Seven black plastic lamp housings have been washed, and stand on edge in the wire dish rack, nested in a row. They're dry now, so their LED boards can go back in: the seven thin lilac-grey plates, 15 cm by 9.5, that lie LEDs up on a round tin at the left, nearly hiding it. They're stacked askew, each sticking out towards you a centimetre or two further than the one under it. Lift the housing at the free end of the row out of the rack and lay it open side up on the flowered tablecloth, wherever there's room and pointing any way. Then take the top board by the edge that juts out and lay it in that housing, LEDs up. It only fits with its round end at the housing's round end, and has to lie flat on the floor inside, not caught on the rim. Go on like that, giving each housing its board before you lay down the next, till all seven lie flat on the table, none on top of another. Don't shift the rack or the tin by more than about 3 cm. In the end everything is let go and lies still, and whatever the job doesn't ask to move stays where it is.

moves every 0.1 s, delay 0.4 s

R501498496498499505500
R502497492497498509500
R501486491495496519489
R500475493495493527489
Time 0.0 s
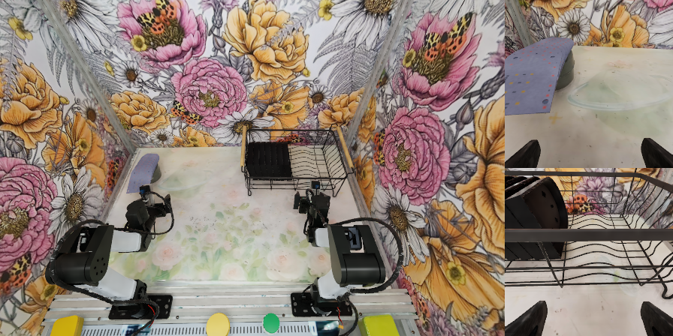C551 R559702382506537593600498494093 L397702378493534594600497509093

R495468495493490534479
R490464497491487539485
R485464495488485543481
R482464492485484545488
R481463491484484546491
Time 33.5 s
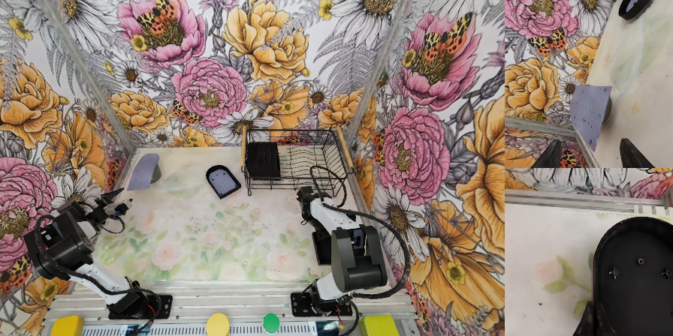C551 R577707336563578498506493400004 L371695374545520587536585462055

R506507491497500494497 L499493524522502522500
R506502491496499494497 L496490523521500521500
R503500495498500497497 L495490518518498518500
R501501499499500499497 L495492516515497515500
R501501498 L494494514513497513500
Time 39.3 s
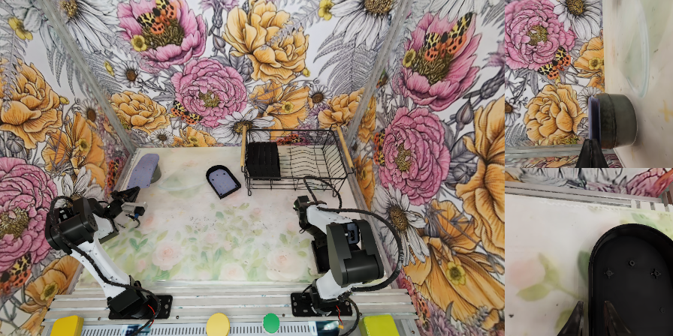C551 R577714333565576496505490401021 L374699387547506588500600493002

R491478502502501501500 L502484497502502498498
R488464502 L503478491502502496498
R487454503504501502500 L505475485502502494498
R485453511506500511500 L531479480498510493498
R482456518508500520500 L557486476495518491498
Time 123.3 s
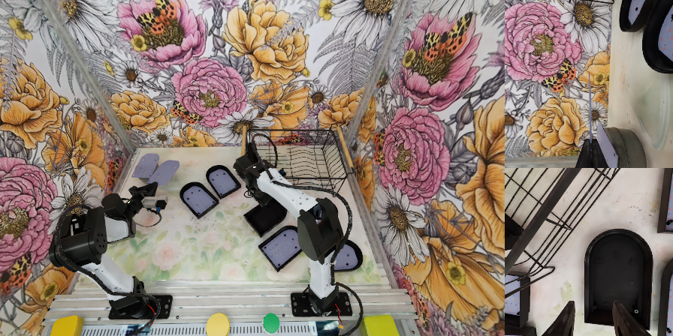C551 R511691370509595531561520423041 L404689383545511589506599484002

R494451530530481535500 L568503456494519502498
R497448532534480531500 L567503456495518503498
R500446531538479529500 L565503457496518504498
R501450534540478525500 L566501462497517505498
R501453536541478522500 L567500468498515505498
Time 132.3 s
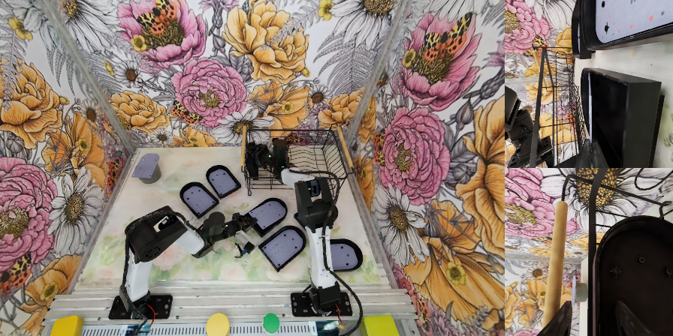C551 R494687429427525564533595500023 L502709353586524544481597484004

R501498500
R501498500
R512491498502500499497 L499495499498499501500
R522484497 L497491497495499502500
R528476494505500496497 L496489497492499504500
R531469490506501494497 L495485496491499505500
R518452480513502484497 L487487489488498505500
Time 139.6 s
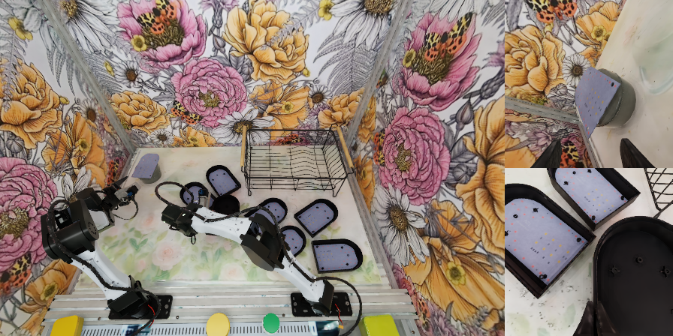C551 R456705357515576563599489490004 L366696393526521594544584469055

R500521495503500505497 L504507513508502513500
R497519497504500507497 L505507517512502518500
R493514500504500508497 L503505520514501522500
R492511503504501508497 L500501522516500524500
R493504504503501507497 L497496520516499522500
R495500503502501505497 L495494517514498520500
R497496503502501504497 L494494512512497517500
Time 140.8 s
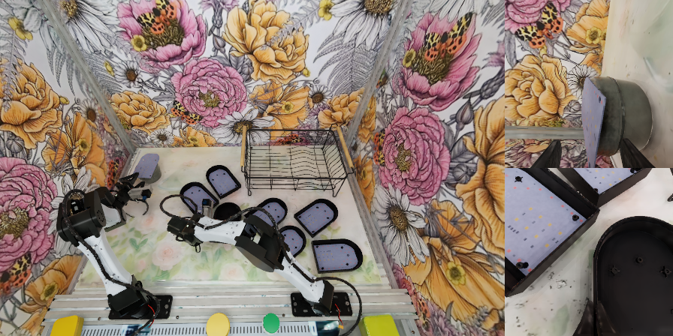C551 R458718355514576564599489491004 L370702404528510595510599487055

R496493502502501504497 L495499502502497502500
R495493502502501504497 L496500502501497501500
R495493503501501504497 L496500502
R495493502501501504497 L496500501
R495493502501501504497 L496500501
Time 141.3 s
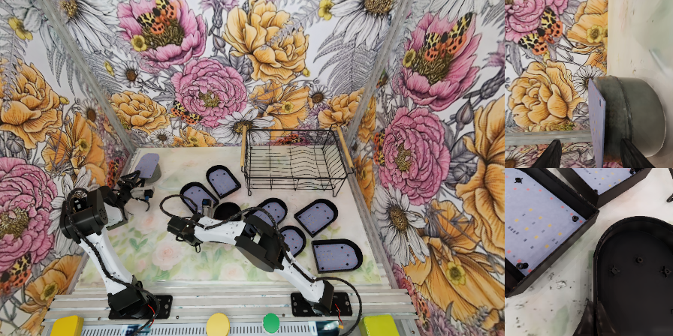C551 R458718355514575564599489491004 L370702406528507596501600492055

R496494502501501504497 L496500501
R496494502501501504497 L496500501
R496494502501501504497 L496500501
R496494502501501504497 L497500501
R496494502501501504497 L497500501
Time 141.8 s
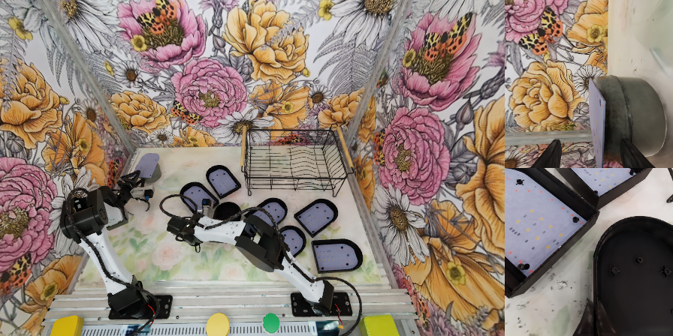C551 R457717355514575564599489491004 L370702406528507596501600492055

R496494502501501504497 L498500500
R497494502501500503497
R498494501
R498495501
R499495501
R499495501
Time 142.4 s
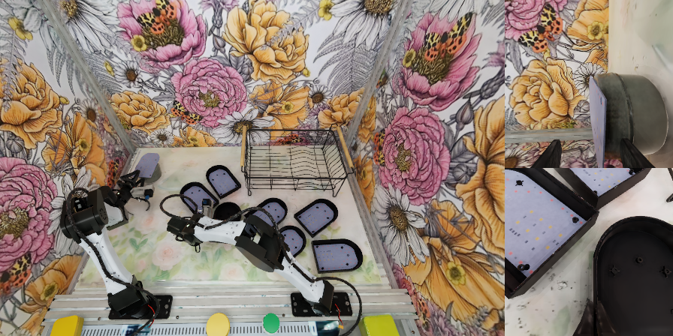C551 R457717355514575564599490490004 L369702406526507596501600493055

R499495500
R500495500
R500495500
R500495501
R500495500
R500495500
R500495500
R500495500500500501519 L500501500499500500460
R500495501500500501519 L500501500499500500460
R500495500500500501514 L500501500499500500463
R499495500 L500501500499500500484
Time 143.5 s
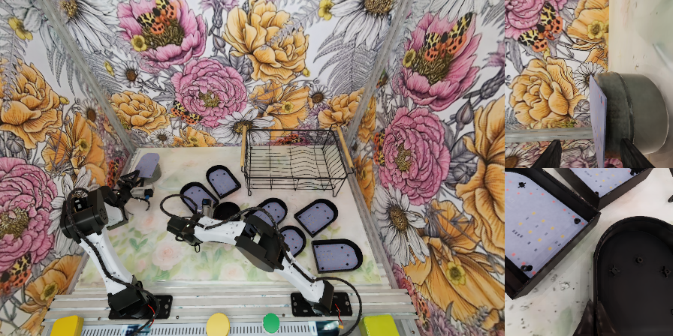C551 R457717355513575565599491490004 L369702407526507596501600493055

R499495500
R499495500
R498495500
R498495500
R498488497 L502489496501500498498
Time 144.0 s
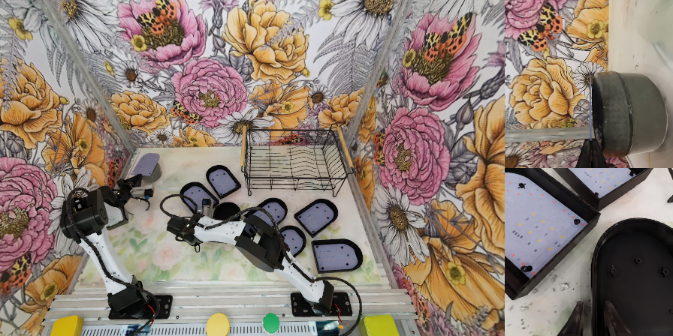C551 R457717355514575565599491490021 L369702407526507596500600493002

R497480493499500502500 L503479493503500497498
R497467489 L501468488505500497498
R498457486 L499456485507500497498
R519455490495500499500 L519456478503495495498
R540458495490500497500 L536461471498489493498
R559460505489500497500 L556473462493483493498
R569465512488499498500 L568482462491481494498
R573470517489497499506 L563494458490478496498
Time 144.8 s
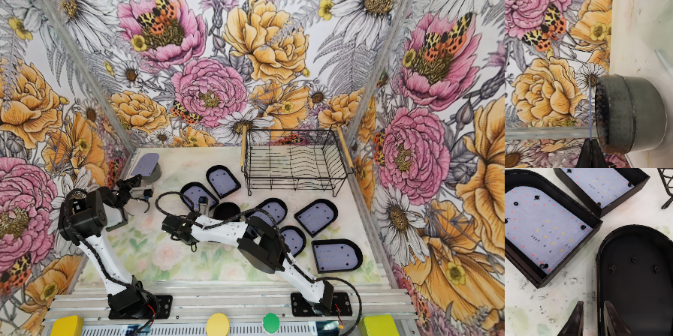C551 R455707353511575565599494490021 L371697403524506597504600492002

R571474516490495500506 L552502456488475497498
R567477515492493501506 L545507454488476498498
R562477517495491503500 L541509452489477500498
R560477520499490505500 L539510449491480502498
R559476522502490506500 L538512446491482504498
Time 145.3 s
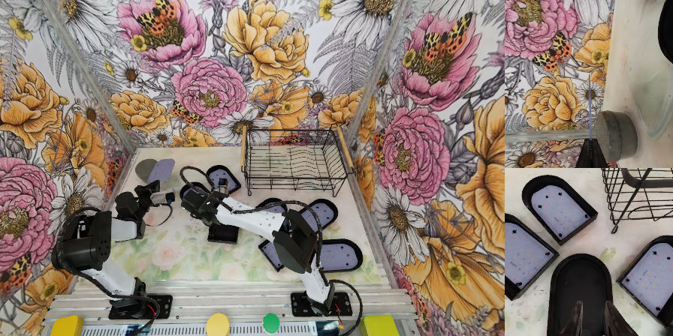C551 R481687359513579560599493487027 L404691386512518598510598481002

R558474524506490505500 L538503446495486504498
R556472525509490505500 L540494448498489504498
R555473525511490503500 L538492445501494504498
R556472526513490502500 L537491444502497505498
R555472525514491501500 L538486443505502503498
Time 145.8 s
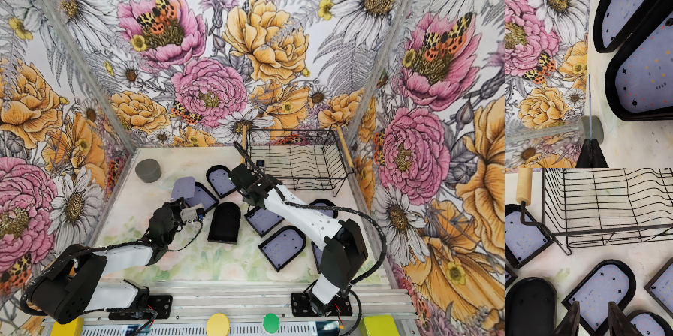C551 R512673368510578562599497487029 L433693365503530595506595470002

R555471525516491500500 L539482443507506500498
R549476521514490499500 L534490448506508498498
R543480518512490498500 L528499454505509497498
R529488514508489499500 L520508473503508496498
R519495511505489500500 L517515486501507496498
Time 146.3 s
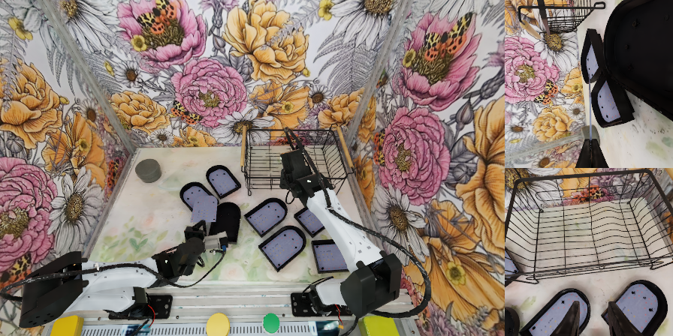C551 R543661376512567573599499485029 L457693339515530594492595471002

R505499509504490501500 L505515504501501495498
R495500508504490502500 L500513513500499495498
R490500508504491502500 L499504513501498495498
R491498507504493503500 L499498509501499494498
R492498507504494503500 L507489504501500493498
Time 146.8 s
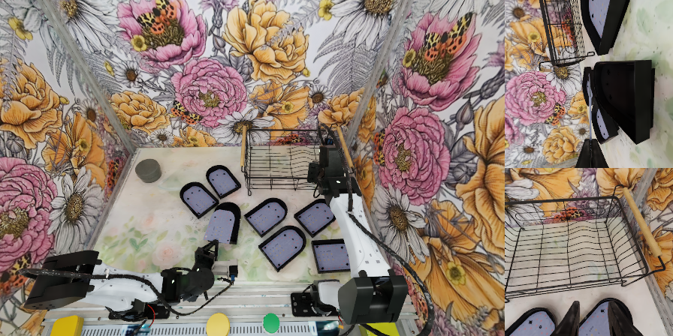C551 R561656378514562577599497485029 L466698326529528591486596475002

R492497507504494503500 L510484504501500492498
R493497507504494503500 L509486504501499493498
R493497507504495503500 L508486504501499493498
R493497507504495503500 L505489504501499494498
R494497507504495503500 L504491503501499495498
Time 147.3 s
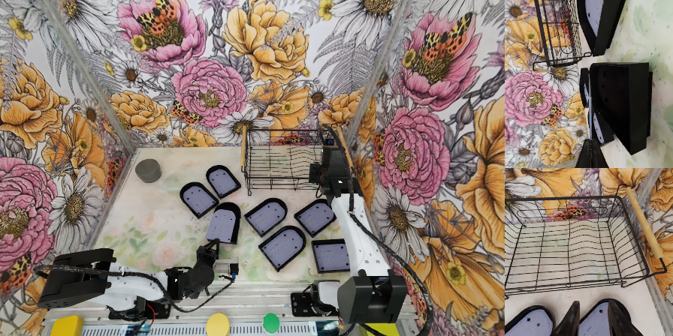C551 R560657379511562577599497488029 L466700329529528592489596475002

R494497507505495502500 L504491503501499495498
R494497507504495503500 L503491503501499495498
R494497507504495503500 L503491503501499495498
R494498507504495503500 L503491503501499495498
R494498507504495503500 L503491503501499495498
R494498507504495503500 L503491503501499495498
R494498507504495503500 L503492503501499496498
R494498507504495502500 L503493503501499497498
R495498506504496502500 L502495502
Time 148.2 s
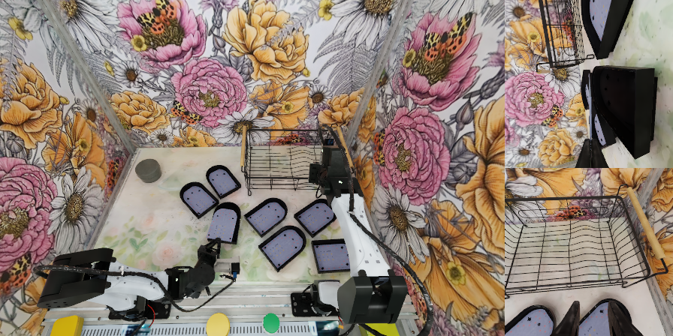C551 R560657379511562577599497489029 L468698329530527592491596475002

R496497505503497501500 L501497501
R497497504503498501500 L500498501
R497498503502498501500 L500498501
R497498503502498501500
R497498502 L500498501
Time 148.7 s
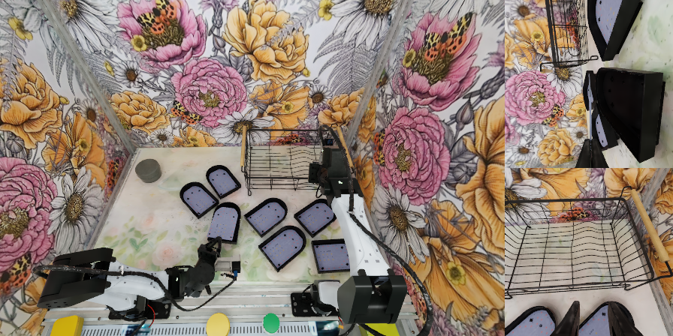C551 R559657380508561579600498491029 L468697330530525592494597476002

R497498502
R497498503
R497499503
R497498503
R497498502
R497498502
R497499502
R497498503
R497498502 L496509502499499501498
R497499502 L491518503499498502498
R497499502 L492524506499497502498
R497499502 L492528506499497502498
R497499502 L493527507
R497499503 L494523507
R498498502 L496521508
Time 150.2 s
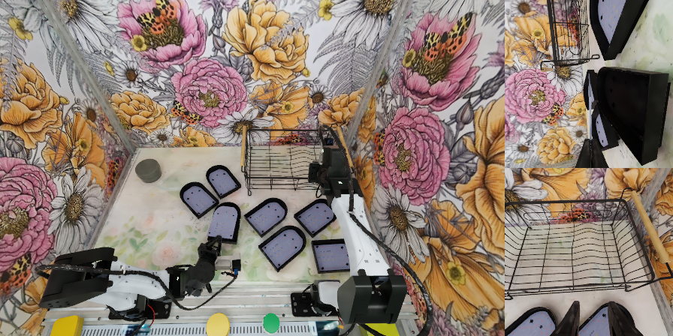C551 R559657380508561579600498491029 L468698331528525593495597476002

R499498502 L498520507
L499517505
L499516503
L502512504499502499498
L506508506500502498498
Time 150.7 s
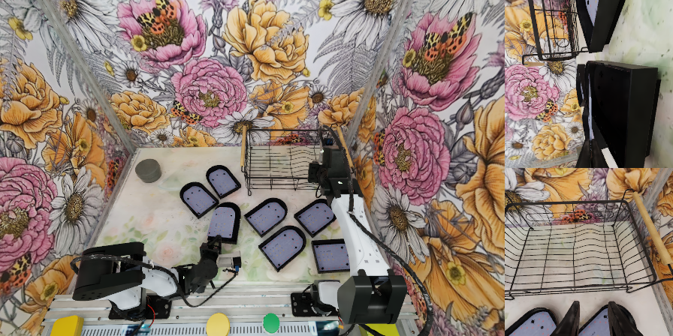C551 R559657380507560580600499492029 L467706335524525594495597475002

L505506504
L504504502
L502504499
L502505498
L501506498
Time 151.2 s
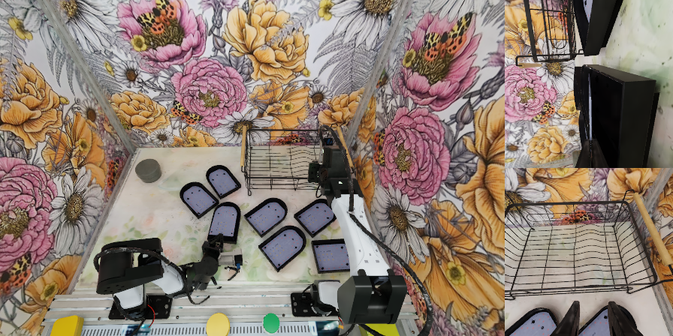C551 R559656380506560580600499493029 L468708338525524594497597476002

L501506498
L501506498
L501507498
L501507498
L501507498
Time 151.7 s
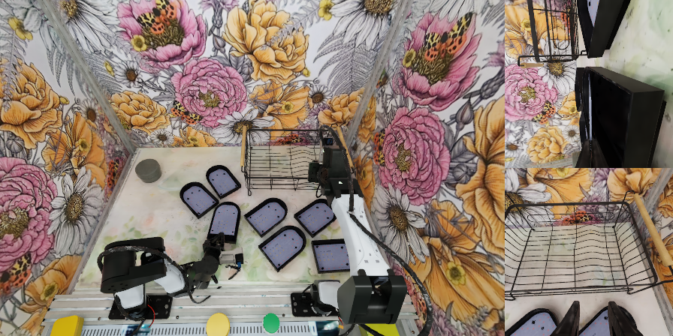C551 R559656380506560580600499493029 L469708339525523594499597477002

L501507498
L501507498
L500506498
L500503498
L499502499
L499501499
L499501499
L498502499
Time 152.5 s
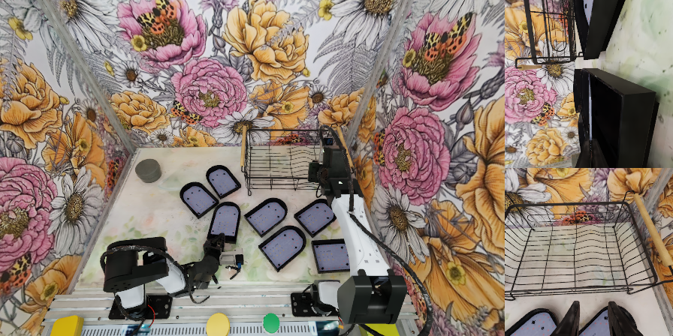C551 R559656380506560580600499493029 L469709338526524593497597476002

L498502499
L498502499
L498502499
L498502499
L498502499
L493505499499501502498
L487509500498503504498
L488509499498502504498
L492506499499502503498
L499501500500501501498
L503498501501501500498
L503498501
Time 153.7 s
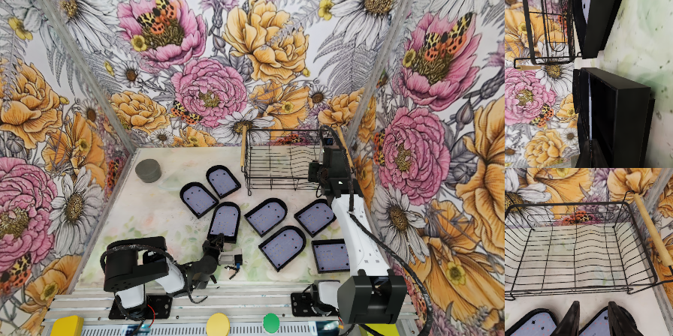C551 R559656380506560580600499493029 L468710339528525593497597475002

L502500501
L502500501
L502500501
L502500501
L502499501
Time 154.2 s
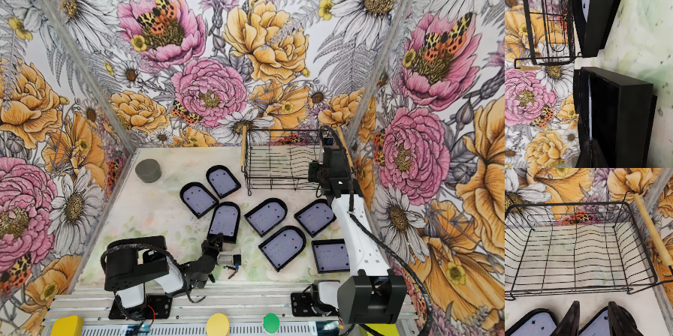C551 R559656380506560580600499493029 L468709339529524593496597476002

L502499501
hold
hold
hold
L501500500500500500514
L500501500500500501508
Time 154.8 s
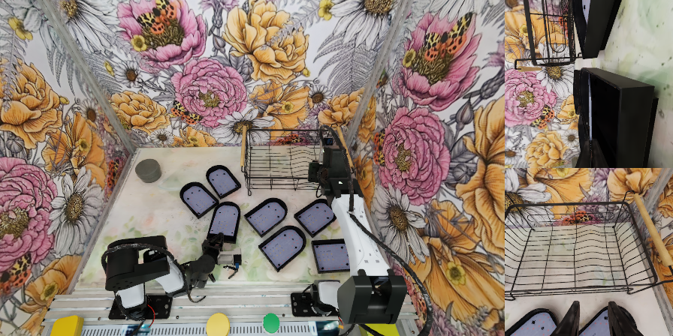C551 R559656380506560580600499493029 L468709339529524593497597476002

L500501500499500501505
hold
hold
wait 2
L501500498498501499500
L502498496496502499500
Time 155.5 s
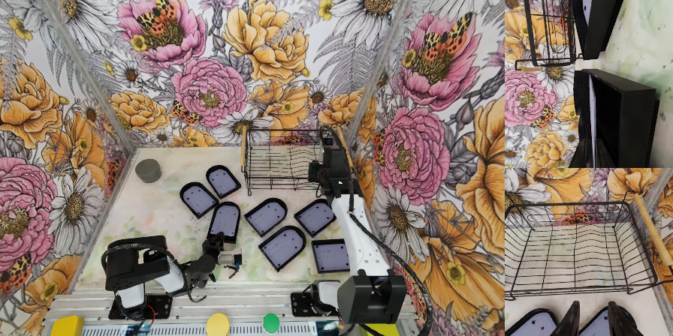C551 R559656380506560580600499493029 L469709339529524593496597476010

L502496495495501498500
L501496495494501498500
L501499494492500499500
L500503493491500500500
L499502491491500500500
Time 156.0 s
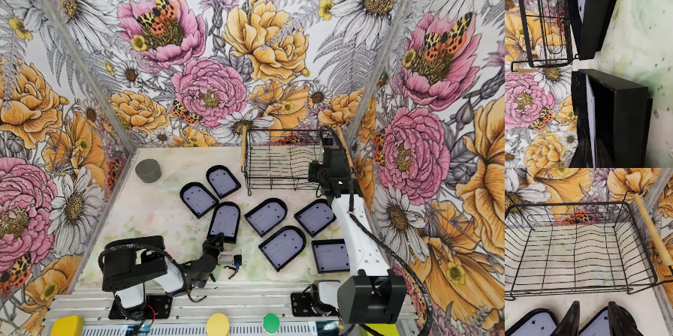C551 R559656380506560580600499493029 L469709339530527592496596473010

L498502490491500500500
L496498487493498499500
L496494484494497498500
L495486482495496496510
L493480483496495495510
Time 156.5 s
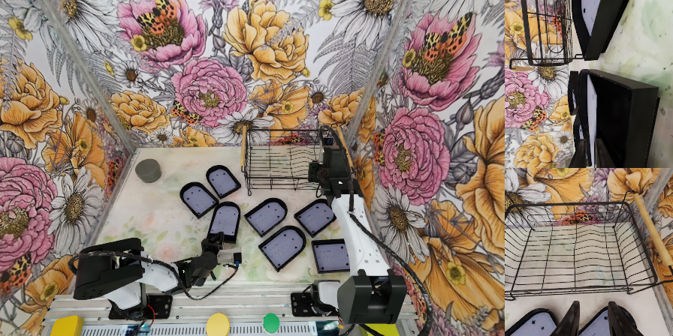C551 R559656380506560580600499493029 L468707338529533590499594465010

L492469487496494494519
L492462491496493493514
L492465494497494495514
L492473496497495497507
L491492496497496502500
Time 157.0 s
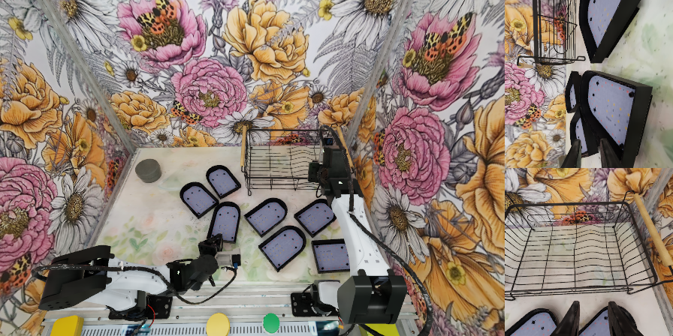C551 R559656380506560580600499493029 L469698332531536588508591460025

L492502497498497504500
L494504497499498504500
L496502497500499503500
L498500498
L499498498
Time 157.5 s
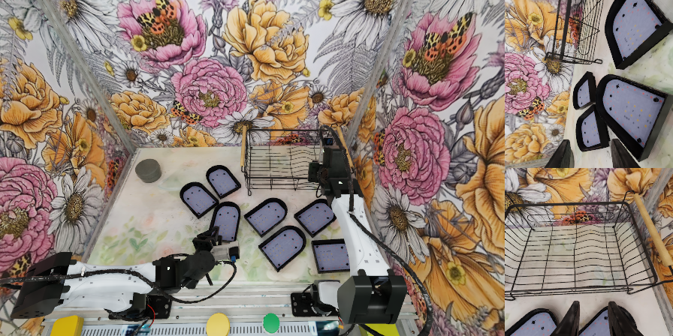C551 R559656380506560580600499493029 L468687331530536588518589458038

L499497498
L499497498
L500497498
L500497498
L500497498
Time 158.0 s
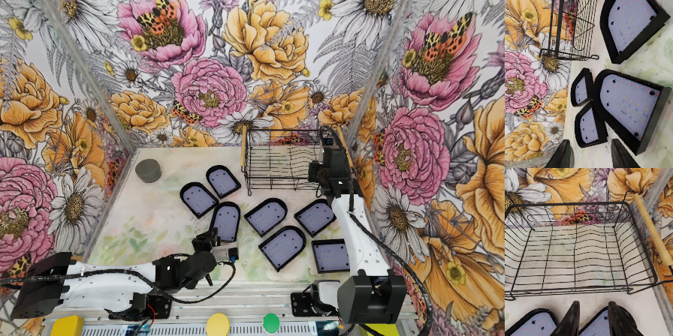C551 R559656380506560580600499493029 L467688331529538588516589457038

L500497498
L500497498
L500497498
L499497499
L499497500
L499497501
L500498501
L500498500
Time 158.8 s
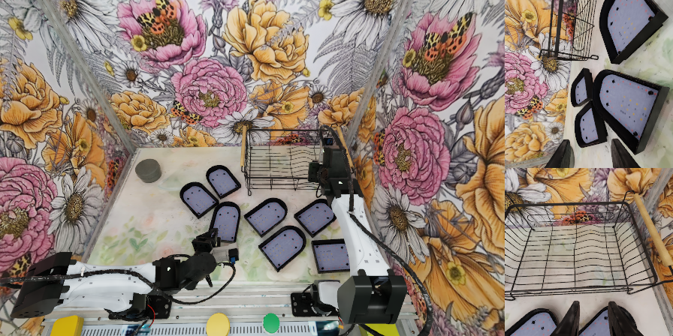C551 R559656380506560580600499493029 L467688330529537588516589457038

hold
hold
hold
hold
hold
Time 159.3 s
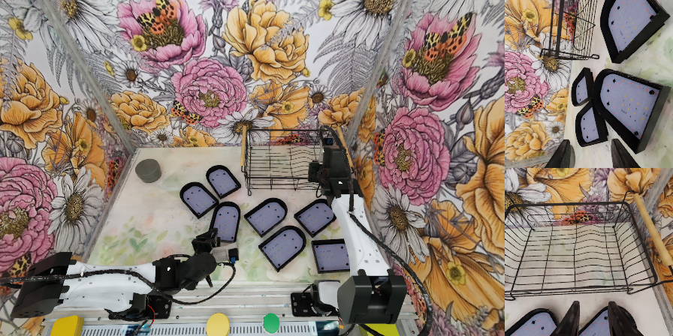C551 R559656380506560580600499493029 L467688330528537588516589457038

hold
hold
hold
hold
hold
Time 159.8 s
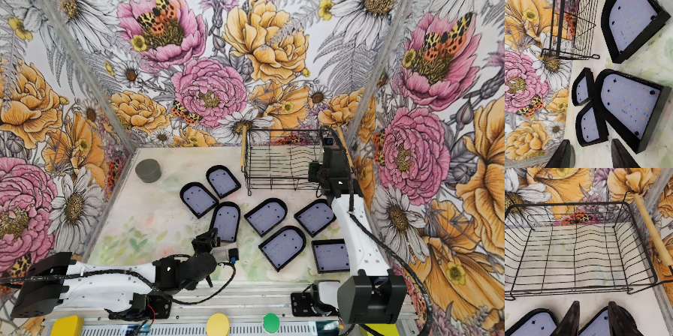C551 R559656380506560580600499493029 L467687330528537589516589458038

hold
hold
hold
hold
hold
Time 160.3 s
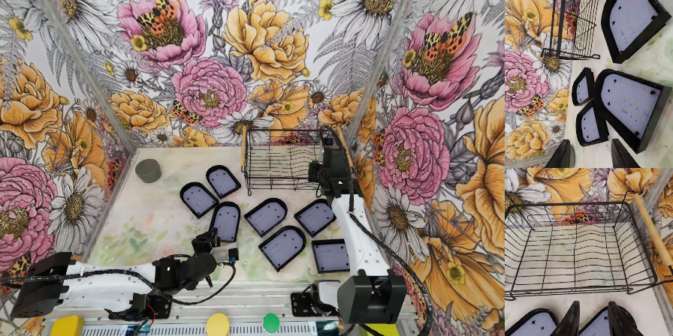C551 R559656380506560580600499493029 L467687330528537589516589458038

done
